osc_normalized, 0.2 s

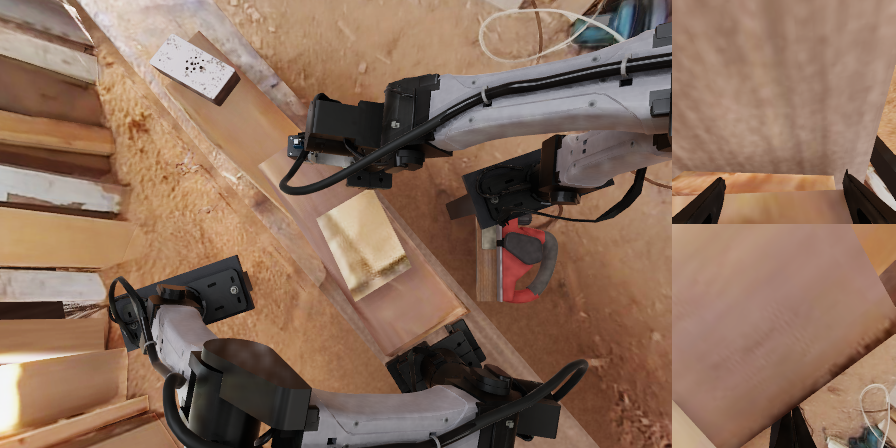R 125 -33 43, 9 21 -97, 93 -36 1, 0. L -181 -39 31, 12 5 -99, -20 98 3, 84. Camera 3 13 717, 6 2 -100, -33 -94 -4

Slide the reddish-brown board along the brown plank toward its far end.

[0.002, -0.001, 0.001, 0.000, 0.000, 0.000, 1.00, 0.035, 0.002, 0.057, 0.013, -0.045, 0.023, -0.82]
